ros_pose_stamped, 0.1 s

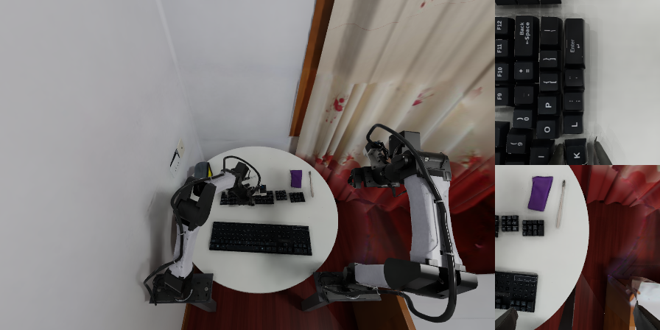R 275 -347 319, 46 2 -89, 3 -100 -1, 92. L 373 41 16, -3 -48 -88, -100 0 4, 22. Camera -127 53 883, 65 1 -76, -1 -100 -2
right_pose: {position: {x: 0.2750, y: -0.3471, z: 0.3190}, orientation: {x: -0.971, y: -0.015, z: -0.239, w: 0.008}}
right_gripper: {position: 0.0918}
left_pose: {position: {x: 0.3726, y: 0.0413, z: 0.0162}, orientation: {x: 0.689, y: -0.680, z: 0.164, w: 0.187}}
left_gripper: {position: 0.0218}

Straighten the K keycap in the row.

right_pose: {position: {x: 0.2751, y: -0.3470, z: 0.3193}, orientation: {x: -0.971, y: -0.015, z: -0.239, w: 0.008}}
left_pose: {position: {x: 0.3748, y: 0.0395, z: 0.0191}, orientation: {x: 0.688, y: -0.680, z: 0.167, w: 0.188}}
left_gripper: {position: 0.0213}
